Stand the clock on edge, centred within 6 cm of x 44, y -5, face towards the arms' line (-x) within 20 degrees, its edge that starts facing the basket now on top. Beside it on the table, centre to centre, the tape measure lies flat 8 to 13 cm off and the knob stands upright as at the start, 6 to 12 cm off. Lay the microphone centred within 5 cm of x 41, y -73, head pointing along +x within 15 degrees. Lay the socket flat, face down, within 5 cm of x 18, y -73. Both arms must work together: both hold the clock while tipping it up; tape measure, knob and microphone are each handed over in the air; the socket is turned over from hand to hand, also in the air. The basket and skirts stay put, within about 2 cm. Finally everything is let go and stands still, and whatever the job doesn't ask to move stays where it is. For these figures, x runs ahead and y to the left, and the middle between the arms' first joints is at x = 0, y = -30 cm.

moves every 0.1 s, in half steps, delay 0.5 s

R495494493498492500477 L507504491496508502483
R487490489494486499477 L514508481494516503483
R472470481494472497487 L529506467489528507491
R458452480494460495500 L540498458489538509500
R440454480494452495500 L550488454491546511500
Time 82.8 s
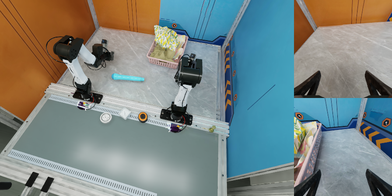C557 R581702450548533581586498450093 L423707494515541590598509480092

R423468483488446495500 L558486455491552511500
R411484488484444497500 L559494449489554513500
R404488493484444495500 L559496447489554513500
R426490497488456497500 L546492462493542509500
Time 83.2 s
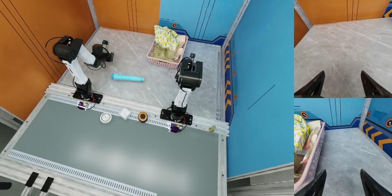C557 R578697449540533585591498458071 L426708490523545586595509470076

R422484501490456495500 L546486460495542510500
R416478500492452495500 L546486454493546509500
R402470497495446493500 L551480445493552509500
R396468492495444493500 L552478439491554509500
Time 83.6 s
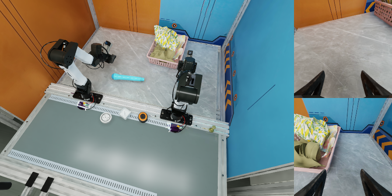C557 R568691446519535592598495481071 L433707483540551576585511448076

R395472488493444493500 L549482430489556509500
R395474484492444495500 L545486422489558509500
R398476478490444495500 L538486417487558509500
R398476474490442495500 L534486411487558509500
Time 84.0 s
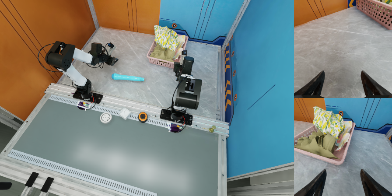C557 R557691446500541591600494503071 L439707477552557564572511431076

R400478469490442495500 L531482408485558509500
R401482465490442497500 L527480402485558509500
R403482459490442497500 L522480398483558508500
R406480455490442497500 L516480393483558508500
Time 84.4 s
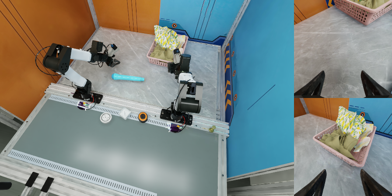C557 R542689444476545586595493530071 L445705467563562546552510415076

R410478451488442497500 L508482388481556508500
R413480446488442499500 L503480386479556508500
R415484440486442499500 L496498389477550508500
R418484436484442501500 L494516397477544508500
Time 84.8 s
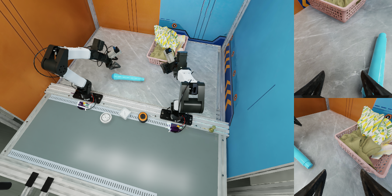C557 R527687440455550574584494555071 L449703455569568524527506404076

R420484434484442501500 L497528427483530506500
R426484435484446501500 L500530456488518503500
R445488445486458501500 L501526472490508501500
R452498453488466501500 L500516480492504499500
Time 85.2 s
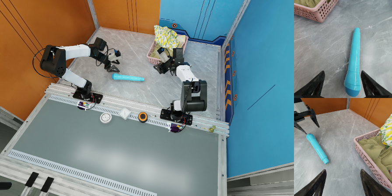C557 R515683435438554557566496575071 L451702442569573501502499400076

R457504462490470501500 L503504486496504498500
R457506466490472501500 L503502488
R466506479494480501500 L503500494498502498500
R475506488496488504500 L500498498500502498500
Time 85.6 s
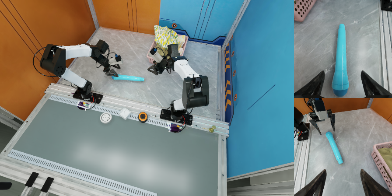C557 R504681428427557537546501589071 L451705435565575490492494401076

R481506492498492504500 L500496502502502498500
R484508497500496504500 L500494504504502498500
R486510495 L502494502
R489512491496496502500 L500496502
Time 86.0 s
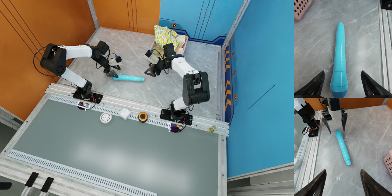C557 R498684424424560526536505593071 L451706435566575490491495401076

R491508491494496501500 L500496500
R494504495498498500500 L500496500
R500500502500500498500
R500498502502502498500
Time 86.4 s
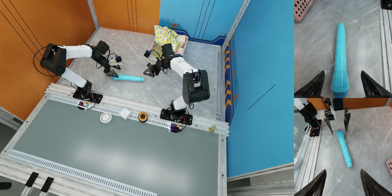C557 R497685424424559526534503594071 L451706435566574491490496401076

hold
hold
hold
R498498496
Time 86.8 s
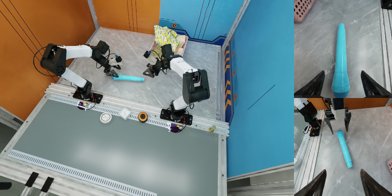C557 R497685424423559526534503594071 L451705436566574491490497401076

R496498496
R498498496
R498498496
R498498496
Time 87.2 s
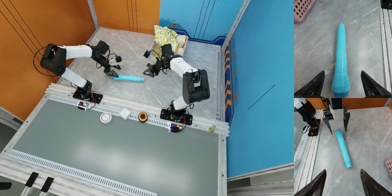C557 R497685425424560527535502594071 L451705436566574491490497401076

R498498496
R498498496
R498498496
R498498496
hold
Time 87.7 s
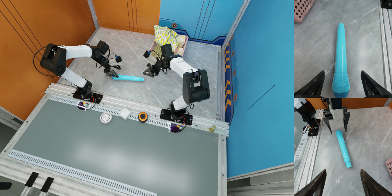C557 R497685425424560527535502594071 L451705435566574491489497401076

L505510507504498500500
L511520513508496503500
L521536516508496501500
L527554513504496502500
L524566506
L520564506
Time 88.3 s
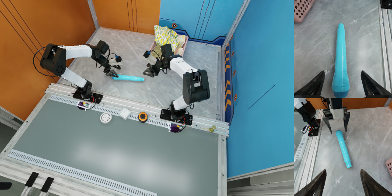C557 R497685425424559527535502594071 L451705436566574491489497401076

L515554507502494500500
L514550505504494500500
L510542503
L508536501
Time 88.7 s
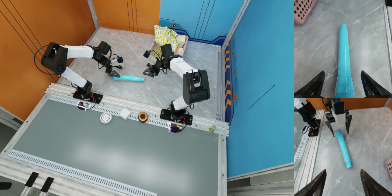C557 R497685425424559527535502594071 L455710437566575493489500401076

L506526503
L502522500
L500518496498498500460
L499518494498498500460
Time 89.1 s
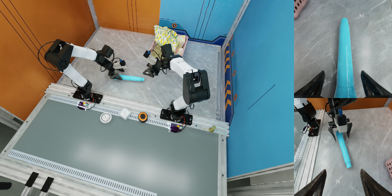C557 R497685425424559527535502594071 L457716437566575494490501400076

L499518492496500502460
L497520490494500501463
L497520488494500501465
L497520488494500501465
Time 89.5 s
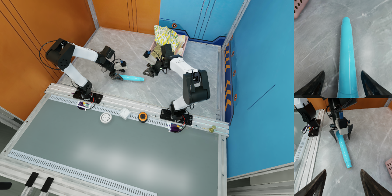C557 R497685425424559527535502594071 L458716439567574496491503400056

L499502490496500502465
L503484494
L517452490498510500490
L531422487498518496490
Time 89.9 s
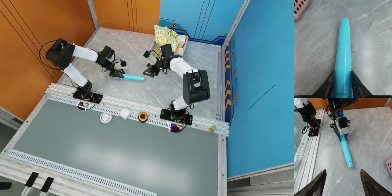C557 R497685425424559527535502594071 L458716439567574496491503400035

L552404481498532496490
L561406468494542499490
L552430457490540501490
L535458453487534505490
L510490459487522505490
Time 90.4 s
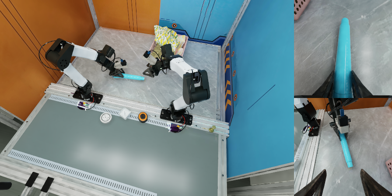C557 R497685425424560527535502594071 L460711439566574494489503401035

L501502470487514505490
L498512478490508503490
L499514484490504503490
L499514486490502501490
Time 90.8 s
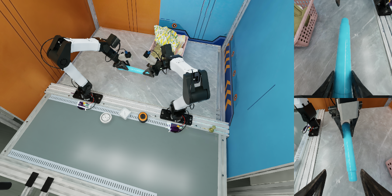C557 R497685425424560527535502594071 L470695438566573484471506404035

L501514488492502501490
L503512488492504501490
L503512486492504501490
L503510488492504499490
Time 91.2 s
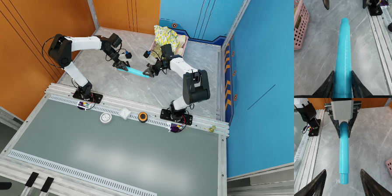C557 R497685425424560527535502594071 L469696436563575480467502405035

L505506490494504497490
L505506490494504497490
L505506488494504497490
L505506488494502497490
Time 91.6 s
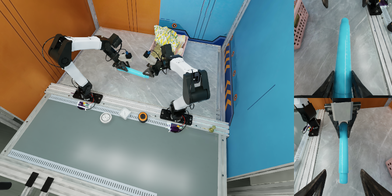C557 R497685425424560527535502594071 L468697435562576479467500405035

L505506488494502497490
L505506488494502497490
L505506488494502497490
L505506488494502497490
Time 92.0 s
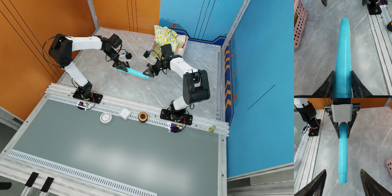C557 R497685425424560527535502594071 L468697435562576478467500406035

L505506490494502497490
L503508492
L503506494
L502506496
L502506498
L502506498
L502506498
L502506498
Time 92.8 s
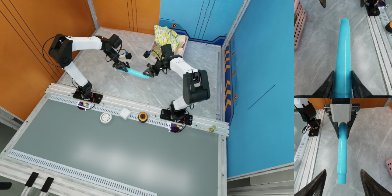C557 R497685425424560527535502594071 L468697434562575477466499406035

L502506498
L502506498
L500504498
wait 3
R495510508502500498500
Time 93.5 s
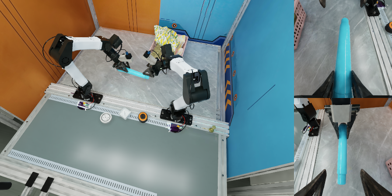C557 R497685425424560527535502594071 L469697434563574476466498406035

R489520515504502498500
R476534518
R472544523504504496500
R478536524504506498500
R481528528506506499500
R483522531506508501500
R483520529506506499500
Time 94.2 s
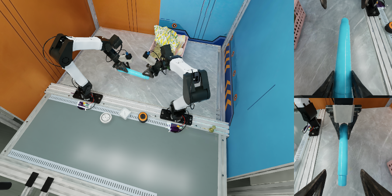C557 R495687424424559526533502594071 L469697434562574476466498406035

R486522525504506498500
R488518523504506498500
R490518523504506500500
R494514520504506500500
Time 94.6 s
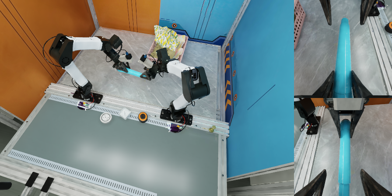C557 R491692425424560526533502594071 L469697434562574476466498406035

R494514520504504500500
R492512519
R494512518
R497510516
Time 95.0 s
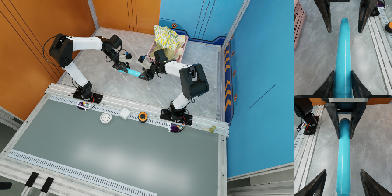C557 R489695426424560526534501594071 L469697434562574476466498406035

R499506508500504498500
R498504502498502500500
R500504502498502500460
R502504502498502500460
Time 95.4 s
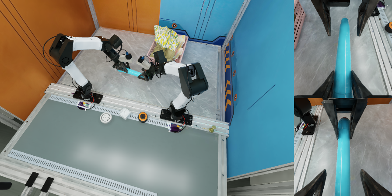C557 R488697427424560526534501594071 L469697434562574476466498406035

R502504504498502500460
R502504504498502500468
R502504504498502500470
R502504504498502500471
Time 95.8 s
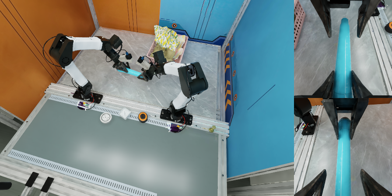C557 R487697427424559526534501594053 L469697434562574476466498406035

R502504504498502500471
R502504504
R500504504
R502504504
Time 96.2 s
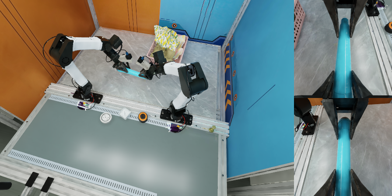C557 R487697427424559526534501594030 L469698434562574476466498406035

R500504502
R500502502
R500502502
R502502504
R502504504
R500502502
R500504502
R502504502
R502502502
R500502502
R500502502 L502500500500500500540
R502504504 L500500500500500500540
R502502504 L500500500500500500534
R500500504
R499496506
R499496506
R499496506
R516498499 L490486503499498506500
